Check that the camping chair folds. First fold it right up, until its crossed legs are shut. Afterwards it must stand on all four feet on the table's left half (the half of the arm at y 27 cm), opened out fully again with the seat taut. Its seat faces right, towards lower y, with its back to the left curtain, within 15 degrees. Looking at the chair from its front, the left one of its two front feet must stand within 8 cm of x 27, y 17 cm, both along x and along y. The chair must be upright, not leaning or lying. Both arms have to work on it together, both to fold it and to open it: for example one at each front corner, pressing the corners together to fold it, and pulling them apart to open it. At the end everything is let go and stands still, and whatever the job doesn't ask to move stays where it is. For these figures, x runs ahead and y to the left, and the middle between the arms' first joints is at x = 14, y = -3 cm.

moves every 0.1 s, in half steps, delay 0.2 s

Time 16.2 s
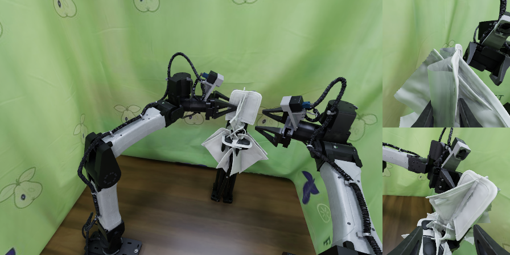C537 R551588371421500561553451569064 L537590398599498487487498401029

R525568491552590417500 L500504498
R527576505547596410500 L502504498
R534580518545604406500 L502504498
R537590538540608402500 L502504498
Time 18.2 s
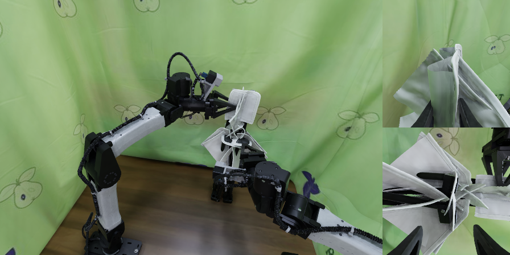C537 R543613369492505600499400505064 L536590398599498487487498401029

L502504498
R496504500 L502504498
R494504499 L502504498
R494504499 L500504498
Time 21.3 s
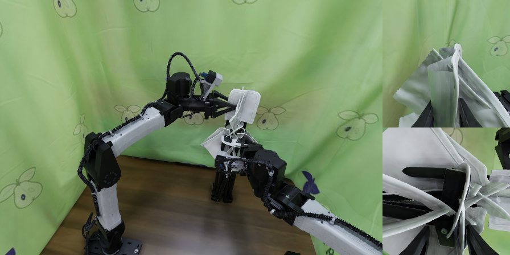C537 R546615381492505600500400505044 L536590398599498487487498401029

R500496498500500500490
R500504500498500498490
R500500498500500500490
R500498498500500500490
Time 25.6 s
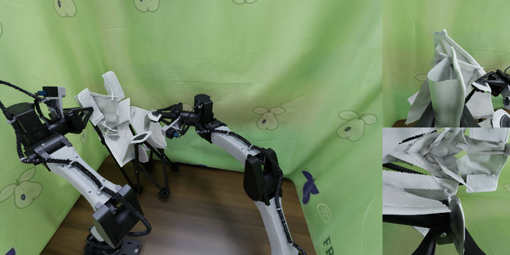C537 R464610419402497519501400491029 L410591392542498591589479459026

R512556549486512498490 L510426481530490547490
R512552545486512498490 L518426480528490547490
R511552543486512498490 L520428481528490545490
R511548541486512498490 L522428481528490545490
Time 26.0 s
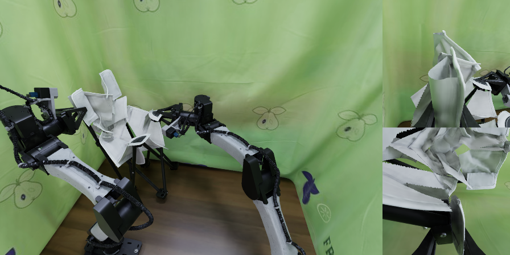C537 R464612421402497520501400491029 L407591391542497591589481458026

R513546539488512497490 L524428483528490545490
R513542537488512497490 L524430483526490545490
R512536531490510497490 L526432483525492543490
R509528523490510497490 L530434482523494541490
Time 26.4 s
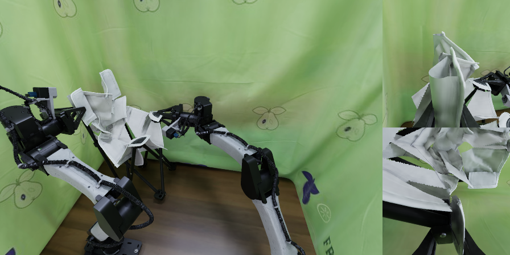C537 R464614423402497521502400492028 L406591391541497591590482459026

R503520512492506497490 L532436482523496539490
R500510504496504497490 L532440484521498538490
R500506500 L531448486519500536490
R500506498 L525458489516502534490
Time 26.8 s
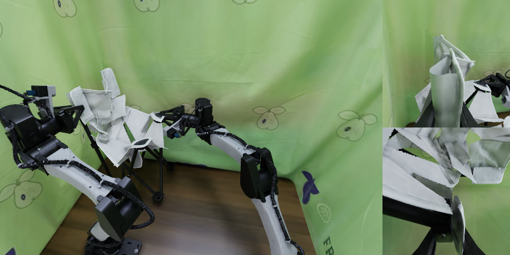C537 R465617427403498524501400496028 L406587390538495592591486462026

R500506496 L519470492514502531490
R497506494 L515480494513502527490
R497506492 L513484494513502527490
R497506492 L510486497511502525490
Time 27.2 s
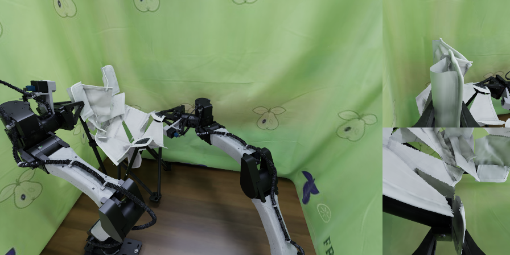C537 R466617428403498526501400496029 L407584389537495593592490463026

R497506492 L508490497511502523490
R497504490 L506494497509502521490
R497502490 L506494499508502519490
R497500490 L504498500508502517490
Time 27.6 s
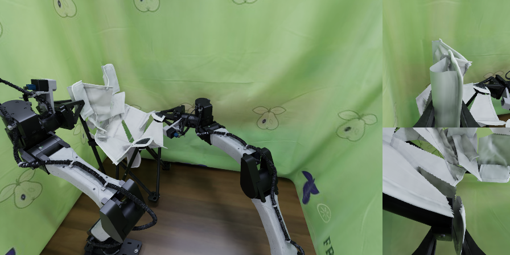C537 R466617428404498527500400495029 L408582389538494592592494462026

R497500490 L502498500506500515490
R497498490 L500500500506500513490
R497498490 L500502500505500511490
R497496490 L498502500505500509490
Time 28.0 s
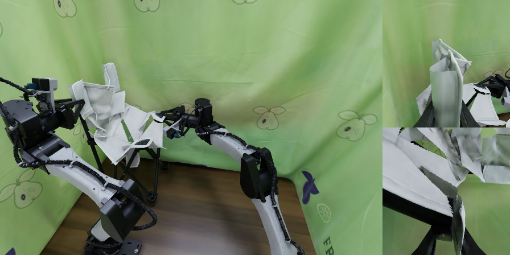C537 R466618428404499527499400495029 L408582389538494592592496461026

R497496490 L500500500505500509490
R499490492 L502496500505500509490
R499488492 L502492500505500511490
R499488492 L502492500505500509490
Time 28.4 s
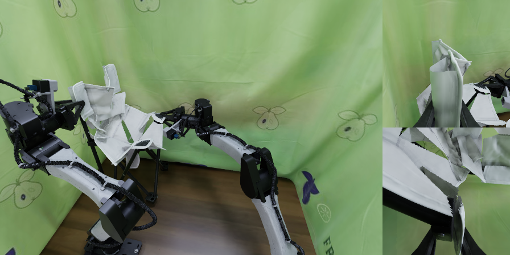C537 R466619428404500527498400495029 L408583389539494592592496461026

R499492494 L502500498505500509490
R499496494500498500490 L500508496507500507490
R499506494 L498520496507500507490
R499510494 L497526494507500505490
R499514494 L501524494507498507490
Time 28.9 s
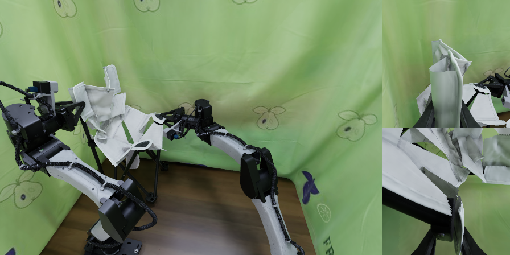C537 R466622428404502526497400496030 L408586389540494592592496460026

R500510496507500505490 L503522494507498507490
R500508498509502505490 L505520493507496507490
R500518500508502503490 L498534498505496505490
R498526502506504501490 L490542501
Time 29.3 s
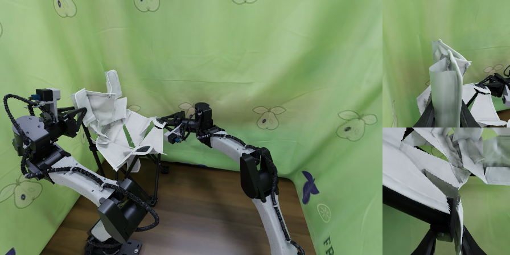C537 R466625427403502524497400498030 L409588388540492591592499460027

R496532502506504501490 L485550506
R495532505 L481552508
R495532505 L479552509493502495490
R493532505 L479554511491504495540
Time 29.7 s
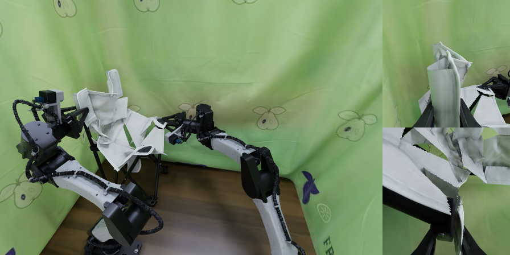C537 R467625426403499525500400495030 L410587387537489592593505463027

R493532505 L479552511489504493540
R493532505 L471550514480504472528
R495532505 L454550520473500445500
R495532507 L452550522470500435500
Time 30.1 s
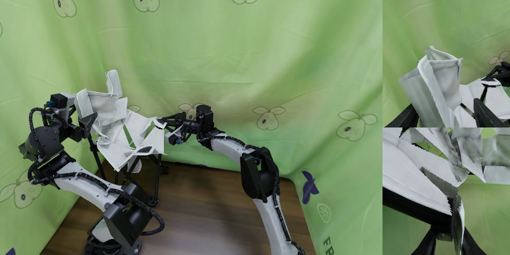C537 R467625426403498525500400494030 L414587386541491591587533463069

R495530505 L452546522470500433500
R497528504 L460540519470502437500
R499528504 L466536516473502441500
R500528504497498494490 L471526514473486443500
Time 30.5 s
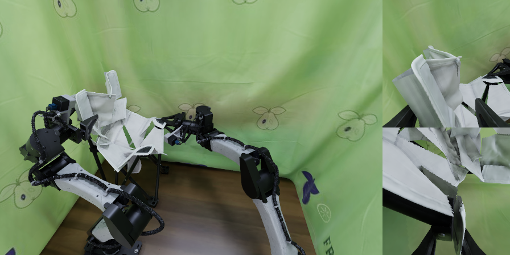C537 R466625427404497527501400493029 L412589387541491591588530464070

R500528504497498494490 L475518511475468445500
R498524502497496494490 L477510509476446449500
R498518500497496494490 L477502507478424452500
R498516502497498494490 L474500505481408458500
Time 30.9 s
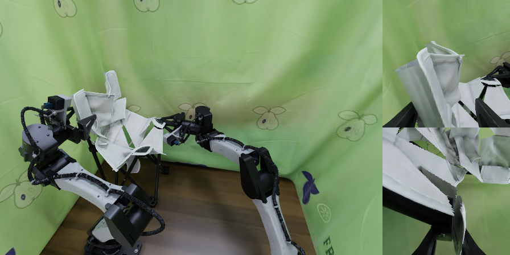C537 R466625427404497527501400493029 L411590387537492592592518465070

R498512502497498494490 L472502501477396462500
R498508500497498494490 L471516491474402469500
R498506502495498495490 L463532480471412475500
R498506502495498495490 L458540473472434483500
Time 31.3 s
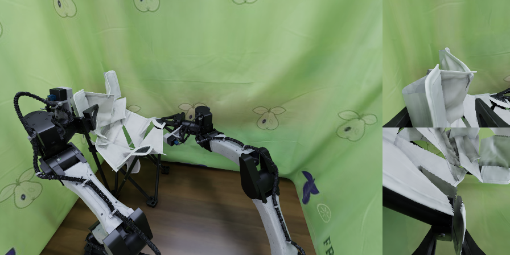C537 R466625427404497527501400492029 L412585390509487599600503491070

R498506502495498495490 L458542473474454489500
R498506502494498497490 L467534474479470493500
R498506502494498497490 L477520479485478494500
R498506502494498497490 L485508478491484495500
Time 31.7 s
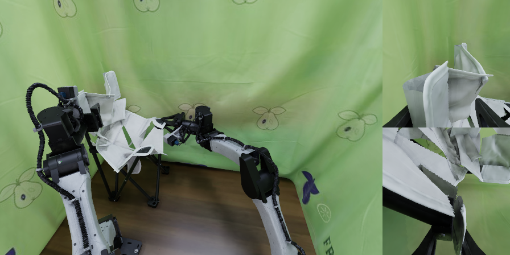C537 R466625426404497527500400492029 L411589388488495599599499511070

R498506502494498497490 L489500479494488497500
R498506502 L494500483496492497500
R498506500 L499504488496496499500
R500506500 L497508494
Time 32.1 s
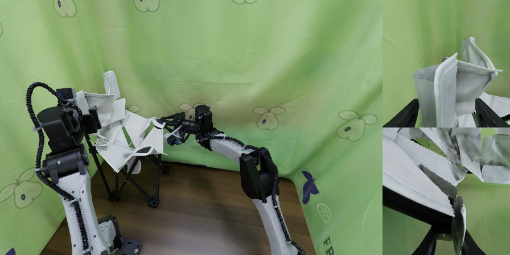C537 R466625427404499526499400492029 L409589386484498599599498516070

R500508500 L498506498
R500506500
R500506500
R498506500 L502496500
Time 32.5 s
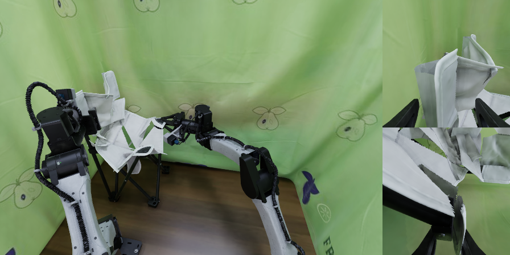C537 R466625427403499526499400492029 L409590386482500598598497518070

R498506500 L502496500
R498506500 L502496500
R498506498 L502496500
R498506498 L502496500
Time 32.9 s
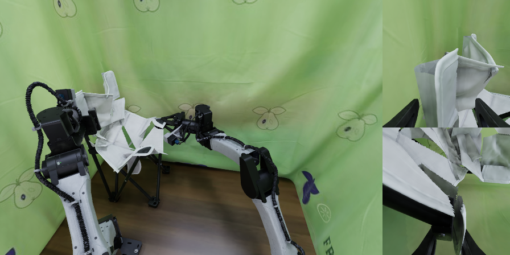C537 R466625427403499526499400492029 L409590385482500598598498518069

R500506500 L502496500
R500506502 L502496500
R500506500 L502496500
R500504500496500500505 L502496500502500500495
R500504500 L500496500502500500495
R500504502 L500496500502500500490
L500496502502500500490
L500496500502500500490
L500496502502500500490
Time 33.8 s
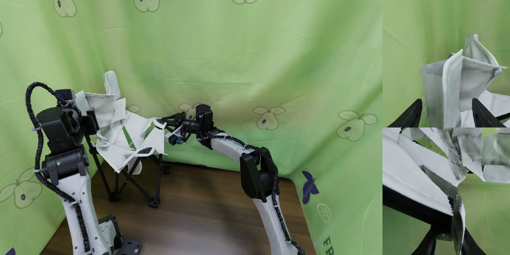C537 R467625427403500525499400494029 L409590385482500598598498518057

L500498500502500500490
L500498500502500500490
L498500500500500500490
L500502502500500498490
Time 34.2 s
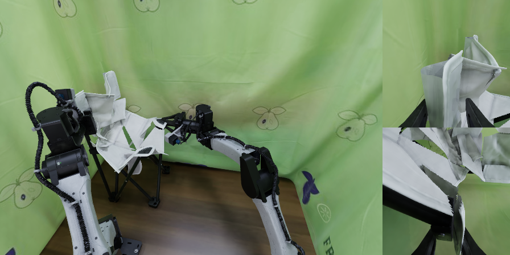C537 R467625427403500525499400494029 L409589385482499598598498518043

L500502502500500498490
L502502502500502498490
L500502502500502498495
L500502502500502500495
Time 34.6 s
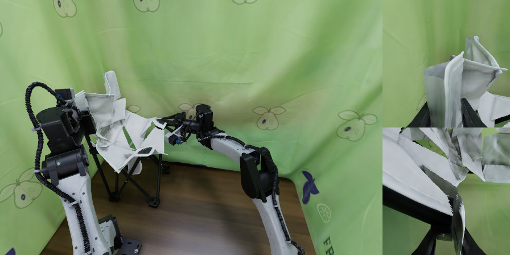C537 R467625427403500525499400494029 L409589385481499598598498519035

R498502502 L498502500500502500495
R500506502 L494502499500502500505
R504512503502504500500 L483502492
R507520505 L472502489
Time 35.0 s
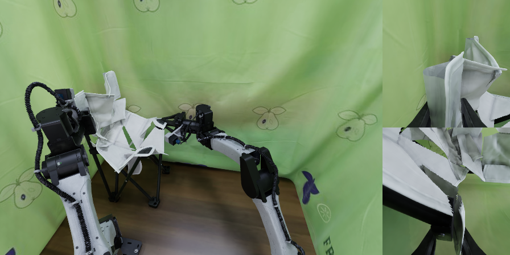C537 R467626427403500525499400494029 L408589385482499598598497518035

R511530507 L462502485
R515536508502506500500 L458502485
R519542508504506500500 L454502487
R523546509504506498500 L448504490
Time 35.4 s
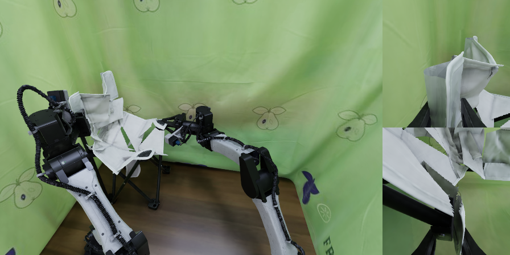C537 R467629428404498527500400495029 L404589381481498598598497518035

R527550505 L447506492
R529554503503502496500 L446510490
R531556502503500494500 L448512490
R530558500503498494500 L452516490497502494500
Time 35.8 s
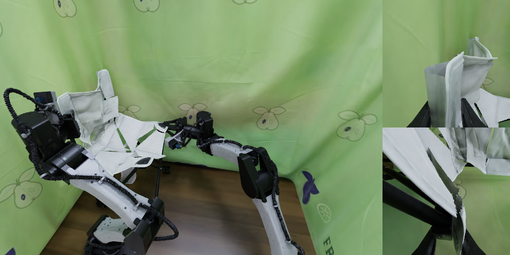C537 R468633429405497531502400495029 L398587379481497598598499519035

R532554498505496491500 L462516488497502494500
R534554496505496491500 L470516486497502494500
R534552494505494491500 L478516483497502494500
R533550492503494492500 L484516482497502494500
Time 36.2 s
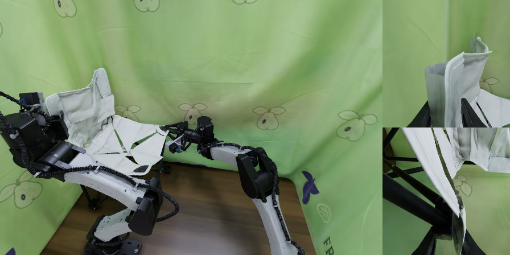C537 R470638429406497534502400495029 L391587376481497598598499519035

R531540490503492492500 L490516483497502494500
R527528489503492494500 L494514485498504496500
R523520487505490493500 L494516487498504496500
R520512485505490493500 L494516487498504496500
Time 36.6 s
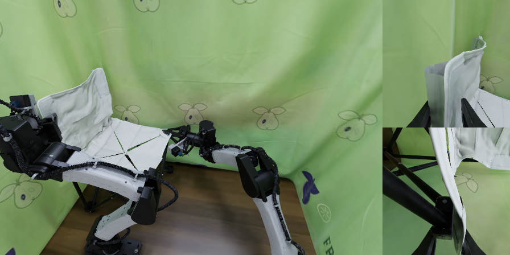C537 R472643430406498535501400496029 L389587373480498598598499520036

R519506488505492493500 L495514493498504496500
R515500488505492495500 L496514497498506496500
R513496488505492495500 L496514500500504496500
R513496488507492495500 L496514500500504496500
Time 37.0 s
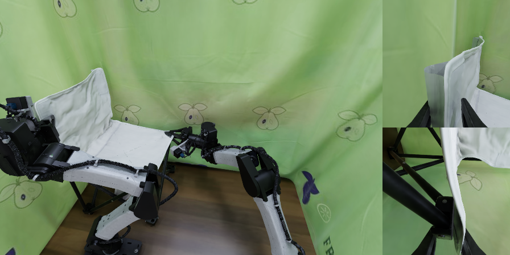C537 R474645430406499535500400496029 L388587371479498598598499521035

R513496488507492495500 L496514502500504496500
R510496487505492495500 L496514502500504496500
R508496485505490495500 L496514500500504496500
R506496485505490495500 L496512500
R504496487506492497500 L498510500
